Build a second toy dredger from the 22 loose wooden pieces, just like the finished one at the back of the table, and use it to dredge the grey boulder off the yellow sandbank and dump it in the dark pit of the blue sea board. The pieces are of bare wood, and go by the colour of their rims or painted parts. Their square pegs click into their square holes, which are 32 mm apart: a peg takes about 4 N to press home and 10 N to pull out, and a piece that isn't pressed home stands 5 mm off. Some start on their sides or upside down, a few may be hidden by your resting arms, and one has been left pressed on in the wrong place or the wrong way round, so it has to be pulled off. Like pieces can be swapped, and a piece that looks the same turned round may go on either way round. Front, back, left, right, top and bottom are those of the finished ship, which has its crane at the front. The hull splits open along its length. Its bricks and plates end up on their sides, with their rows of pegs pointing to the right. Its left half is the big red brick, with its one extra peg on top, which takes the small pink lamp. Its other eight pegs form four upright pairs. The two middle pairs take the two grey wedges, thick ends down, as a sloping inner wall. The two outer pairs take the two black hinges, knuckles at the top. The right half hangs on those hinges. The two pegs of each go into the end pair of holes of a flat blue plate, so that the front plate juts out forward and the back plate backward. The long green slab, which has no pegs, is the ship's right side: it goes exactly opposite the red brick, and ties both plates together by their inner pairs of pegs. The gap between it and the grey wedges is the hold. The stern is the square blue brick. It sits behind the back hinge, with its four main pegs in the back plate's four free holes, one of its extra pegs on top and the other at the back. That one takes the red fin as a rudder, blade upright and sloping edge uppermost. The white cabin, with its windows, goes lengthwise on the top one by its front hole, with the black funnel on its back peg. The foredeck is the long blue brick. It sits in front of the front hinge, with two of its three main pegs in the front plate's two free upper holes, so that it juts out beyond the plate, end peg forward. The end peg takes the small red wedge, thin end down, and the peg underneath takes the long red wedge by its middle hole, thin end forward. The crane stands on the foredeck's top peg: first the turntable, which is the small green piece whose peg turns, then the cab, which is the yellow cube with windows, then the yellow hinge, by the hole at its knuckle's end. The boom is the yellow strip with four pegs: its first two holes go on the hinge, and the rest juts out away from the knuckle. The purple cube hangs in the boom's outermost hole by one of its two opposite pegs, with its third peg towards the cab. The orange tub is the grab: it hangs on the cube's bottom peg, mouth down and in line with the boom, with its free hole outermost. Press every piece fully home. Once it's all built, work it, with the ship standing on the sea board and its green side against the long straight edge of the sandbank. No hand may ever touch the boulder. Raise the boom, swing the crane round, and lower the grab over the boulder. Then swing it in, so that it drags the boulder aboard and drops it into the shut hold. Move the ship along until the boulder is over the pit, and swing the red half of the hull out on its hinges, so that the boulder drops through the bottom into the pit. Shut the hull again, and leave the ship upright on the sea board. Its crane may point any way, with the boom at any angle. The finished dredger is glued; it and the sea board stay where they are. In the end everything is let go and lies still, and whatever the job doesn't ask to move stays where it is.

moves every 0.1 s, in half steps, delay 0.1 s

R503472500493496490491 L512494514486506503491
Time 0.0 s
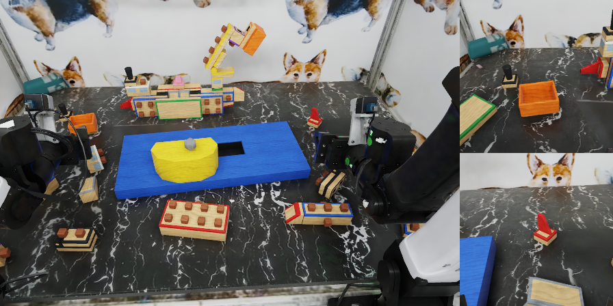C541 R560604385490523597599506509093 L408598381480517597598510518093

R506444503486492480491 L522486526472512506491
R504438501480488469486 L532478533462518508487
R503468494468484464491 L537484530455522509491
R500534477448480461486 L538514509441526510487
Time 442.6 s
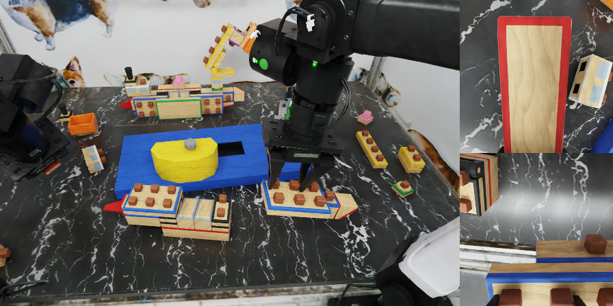C541 R521587330482597485598518498045 L414600358476582552566475571032

R488498521487538504490 L574462535532504490490
R488498521487538504490 L577466530531504488490
R488500521487538504490 L578470525529504487490
R489500520489538506490 L578474520527504487490
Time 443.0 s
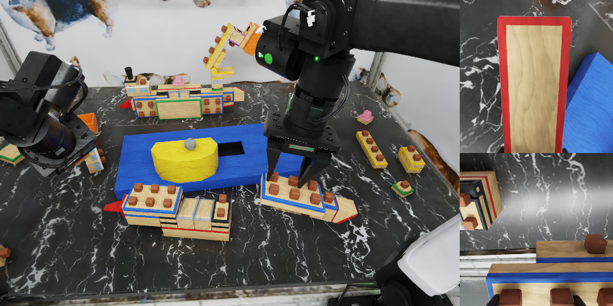C541 R520587333478596485596518478045 L431597361488576564572462559032

R489500523487540507490 L578478514525504485490
R489500523486540506490 L578478511525504483490
R489500523486538506490 L578480506524504481490
R489500523486538506490 L579478504522504480490
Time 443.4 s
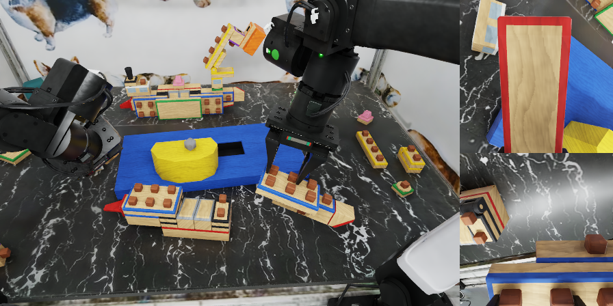C541 R520587336474595484590518460045 L445596359500572570574453548032

R489498523487538507490 L582478501522506480490
R491498524486538506490 L582478496521506478490
R491498524486538506490 L580478491519506477490
R491500524486538506490 L580478489518504476490
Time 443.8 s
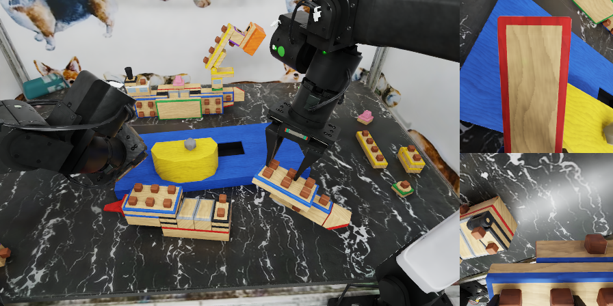C541 R521587339470594485583518446045 L458596356512568573575446538032

R492500523485538507490 L579478484517504474490
R493500524485538507490 L577480480515504473490
R493500524485538507490 L577480477514504471490
R492500526485538507490 L577480475512504470490
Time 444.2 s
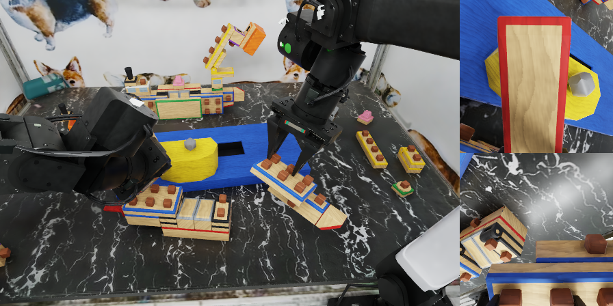C541 R521587343465593485570515430045 L473596349527563573572436528032

R492500526485538507490 L577480472512506470490
R493500527483538509490 L576480470511506469490
R495502526483538509490 L574480466508506469490
R495502526483538509490 L574480463508504469490
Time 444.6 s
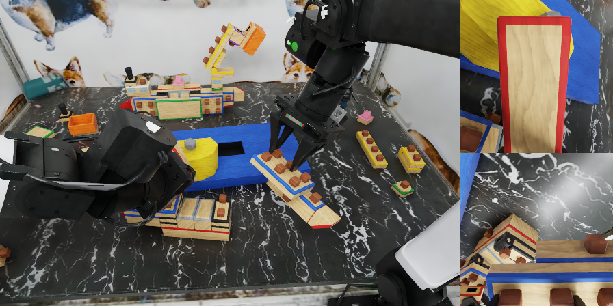C541 R522587346461591487556512418045 L485597341541558571567429520032

R495502526483538509490 L574480460505504469490
R496508524483538509490 L573484459505504469490
R496514524483536509490 L571488461502504469490
R496518521483534509490 L566488463502504469490
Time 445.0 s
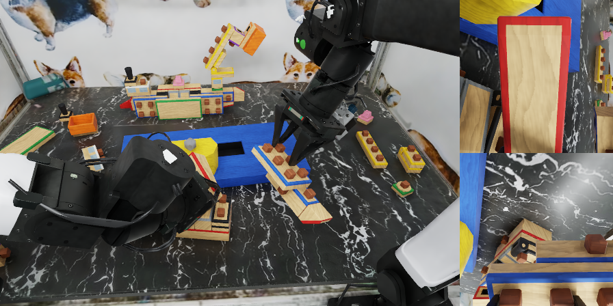C541 R523587350457590490541510409045 L496598332552554566562423514032

R496520513482526507490 L551486476502500474490
R494518506485518507490 L544488489502498474490
R494514500487512504490 L541490498502496477490
R493512496490508504490 L540494499502496480490
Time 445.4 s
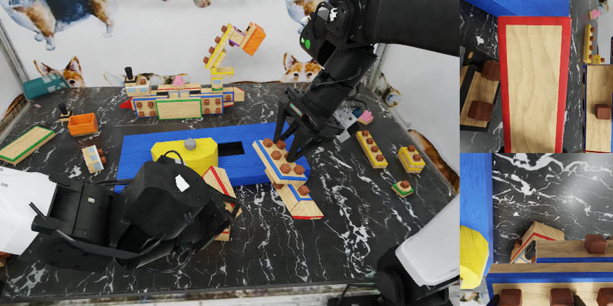C541 R523588352455589491534508406045 L502600329558551564558419512032

R494512494490506504490 L537494499503496483490
R494512494490504504490 L533488501503496483490
R494510494490504504490 L528486502501494484490
R494510494490504504490 L528484502501494484490
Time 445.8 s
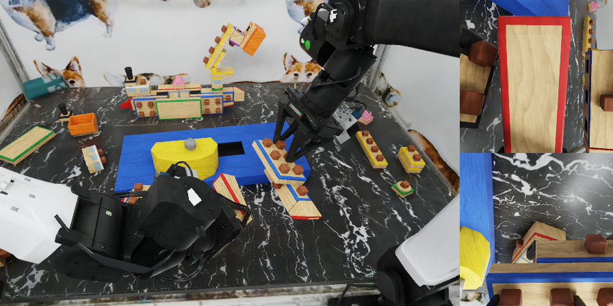C541 R523588352454589491533508406045 L506603327560550563556418512032

R496510496492504503490 L528482502501496484490
R496510496492504503490 L528480502501496484490
R496510496492504503490 L528478502503496483490
R496510496492504503490 L526476502501494484490
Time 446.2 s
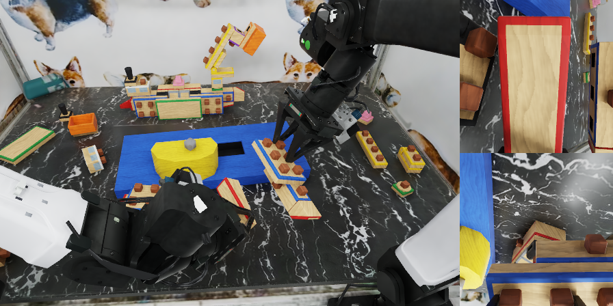C541 R523588352454588491533508406045 L507605326560550562556418511032

R496510496492504503490 L523474505501494484490
R496510496492502503490 L517472508501494484490
R497508497493502502490 L517470508503494486490
R499504499 L516472510501494487490
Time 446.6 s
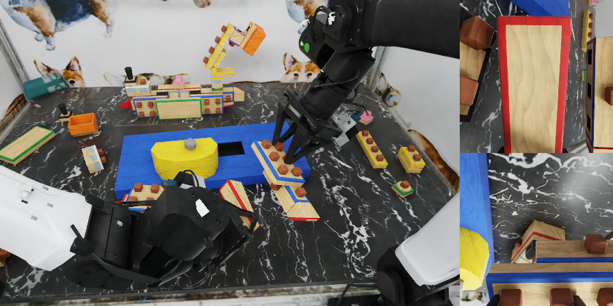C541 R522589352453588489532505405045 L508605326561549562555417511032

L514474508501494487490
L514474508501494487490
L514474508501494487490
L514474508501494487490
L514476508503494489490
L513476510501494490490
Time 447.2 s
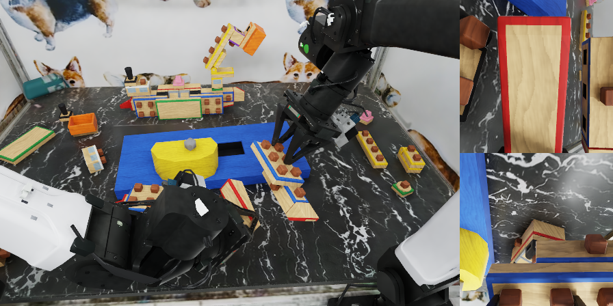C541 R522589352453588489532505405045 L509604326562548562553416512032

L510482507501494493490
L506488506501496496490
L503490506
L504492504
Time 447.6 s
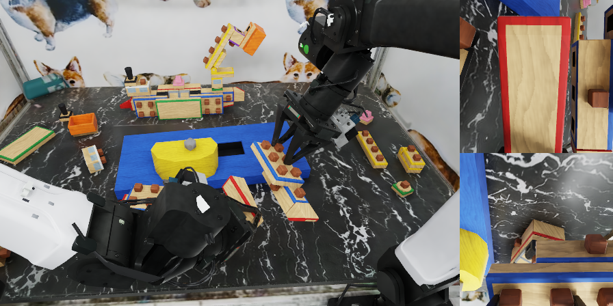C541 R522590352453588488532505405045 L510602327562546563551415512032

L504492504
L504492504
L504492504
L504492504
L503492503
L503494503
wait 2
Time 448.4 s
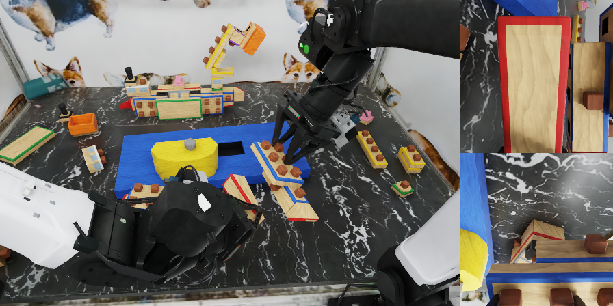C541 R522590352453588488532505405045 L510602327562545564550414512032

hold
hold
L500500500
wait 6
L506484500500500497490
L511466500500500494490
L517448500498500493490
L520438500498500493490
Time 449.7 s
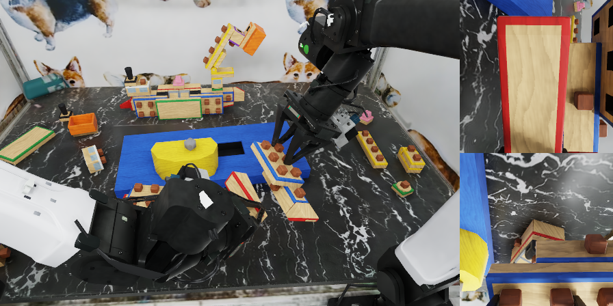C541 R522590352453588488532505405045 L512598327563544564548413512031

L518458501
L514480503
L511502503
L509512503
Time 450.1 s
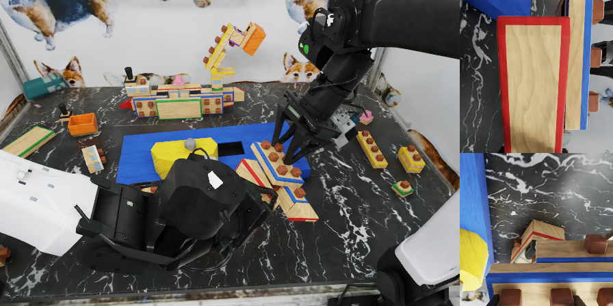C541 R522590352453588488532505405045 L516593328564542564545412512031

L510508504
L511498505
L516494504
L516500504
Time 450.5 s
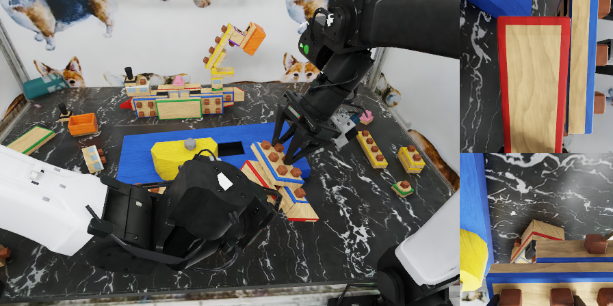C541 R522590351453588488532504405045 L518593328564542564545412512031

L511506503
L506504503
hold
hold
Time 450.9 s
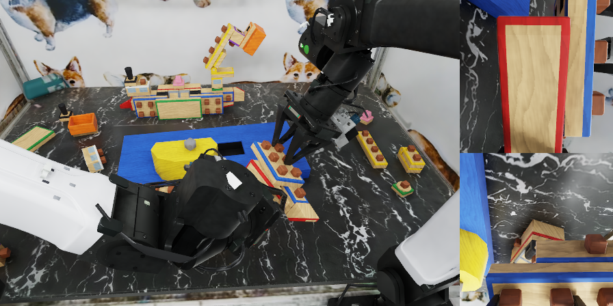C541 R522590351453588488532504405045 L520594328564542564546412512031

hold
L501502501
L504504501
L506504503
L507504501
L504502501
hold
L504502501
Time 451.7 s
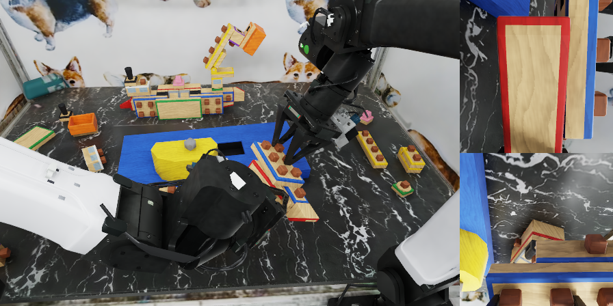C541 R523590352453588488532504405045 L520594329564542564546412512031

L507504504
L510506504
L510506504
L509504503
R496498499 L506502503
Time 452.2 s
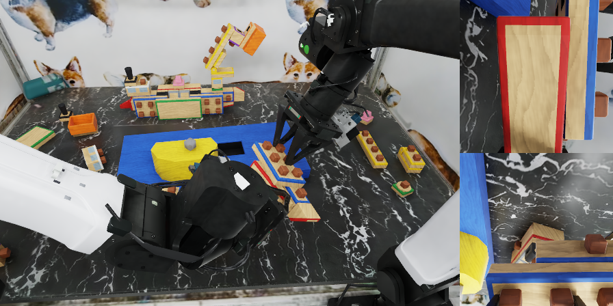C541 R523590352454588489532504405045 L521595329563543564547412512031

R494498497 L506502503
R496498499 L506502503
R496498499 L506502503
R496496499 L504500501
R494496497 L504502501
R494496497 L506502500
R496496499 L506502500
R496496499 L506500500
R496496499 L506502500
R496496499 L504500499
R496496499 L504502499
R496496499 L504500499
R496496499 L504502499
R496496499 L504502499
R496496499 L504502499
R496496499 L504500499
R496498499 L504500499
R496498499 L504500499
R496498499 L504500499
R496498499 L504502499
R496498499 L504500499
R496498499
R496498499
R484486490496500510490 L511510494499506499490
R471478484493500519490 L518518490497510500490
R470476482493500519490 L520518488496510501490
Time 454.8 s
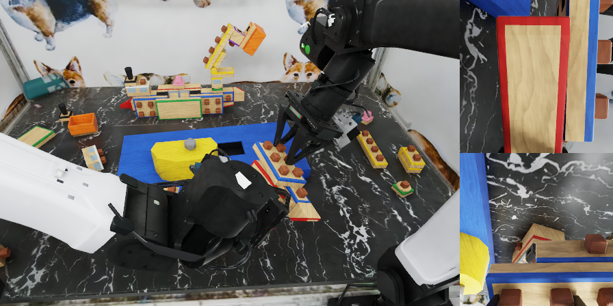C541 R524590352454588489531505405045 L521595330563542565546412513031

R461470477489500523490 L521522481493514502490
R456462471486500529490 L524524476492518503490
R451458467485500530490 L526526473490520502490
R450458468484500531490 L526526473490520502490
R446454464482500533490 L526526470490520502490
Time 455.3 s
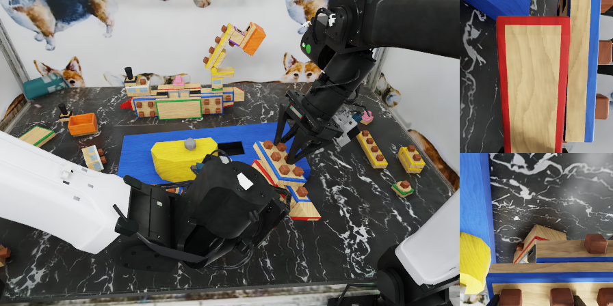C541 R524590353454588490532506405045 L522595330563542566546412512031

R443448461481500537490 L526528467489522503490
R440444459479500539490 L529528464489524503490
R434440456478500540490 L530530463489526503490
R433438455477500544490 L532530461486526503490
R433438455478500543490 L532530461486526503490
R433438455478500543490 L530530460487526502490
R433438455478502543490 L530530460487526502490
R433438455478500543490 L530530460487526502490
R433438455478500543490 L530530460486526503490
R433438455478502543490 L530530460486526503490
R433438455478500543490 L530530460487526502490
R433438455478502543490 L530530460487526502490
R433438455478502543490 L530530460487526502490
R433438455478500543490 L530530460486526503490
R433438455478500543490 L530530460486526503490
R433438455478502543490 L530530460487526502490
R443448461481502537490 L525524466489522503490
R451458467485500530490 L518520470492518503490
R461468474486500523490 L509514476493516502490
R470478479489500517490 L504508482494512503490
R481486485493500510490 L497502486496508501490
R488492489494500506490 L493496490497506500490
R496498493497500503490 L489492492499504501490
R496498493 L489492492
R503502497499500499490 L487490496500502500490
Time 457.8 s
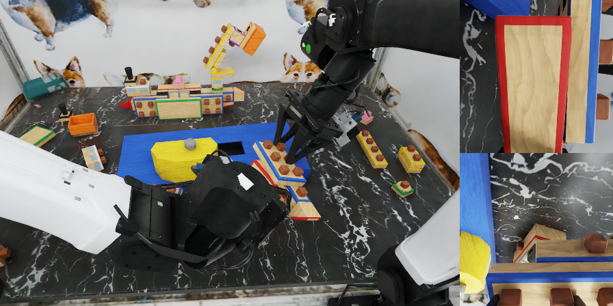C541 R523590353453588490532506405045 L521595330563542565546412512031

R508506500500500494490 L484488499501500499490
R513510501501500490490 L483486500
R518514504503500489490 L480482503503496497490
R524518507503500486490 L477480503503496497490
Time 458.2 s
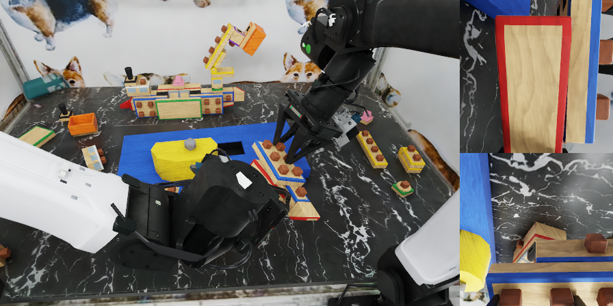C541 R523590352453588489532506405045 L521595330563542565546412512031

R526520508504502484490 L479480505504494499490
R526520508504500484490 L479480505504494499490
R526520508505500483490 L482482505503494497490
R526520508505500483490 L482482505503494497490
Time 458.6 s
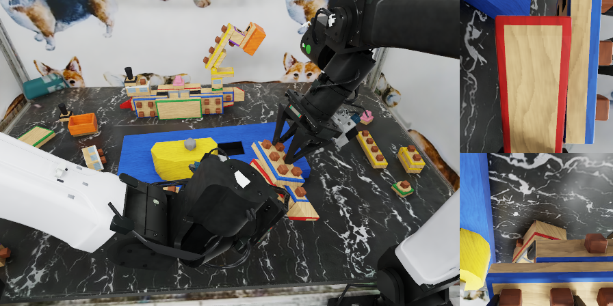C541 R523590352452587489532505405045 L521595330563542565546412512031

R526520508505500483490 L482482505503494497490
R526520508505500483490 L482482505503494497490
R526520508505500483490 L482482505503494497490
R526518508505500483490 L483482506504494496490
R524518509505500483490 L489484506504496496490
R523514511507500484490 L494486506504496496490
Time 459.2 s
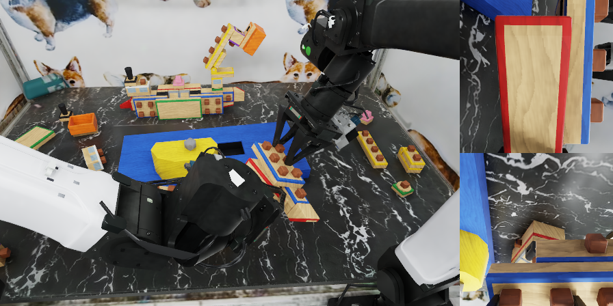C541 R523590352452587488532505405045 L519594330562543566547412513031

R521514510507500484490 L497488506504496496490
R521514510507500484490 L499488504504496496490
R521514510507500484490 L499488504504496496490
R520512511505500486490 L499486504504496496490
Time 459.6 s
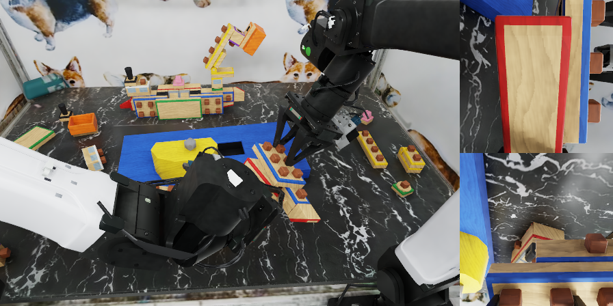C541 R523590352453588488532504405045 L518594330562543566547413513031

R520512511505500486490 L499486504504496496490
R520512511505500486490 L499486504504496496490
R520512511505500486490 L499488504504496496490
R520512511505500486490 L499486504504498496490
R519510510507500487490 L500486503
R514508508505500489490 L503486503
